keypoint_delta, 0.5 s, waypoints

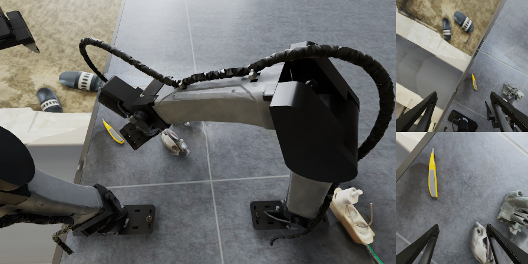R -144 478 271, -28 90 33, 73 -1 68, 81. L -374 251 313, -22 91 36, 85 0 52, 93. Camera 547, 2 87 49, 100 -2 0

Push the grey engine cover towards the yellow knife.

R587491483485491504489493512 L500500500503500503496500498
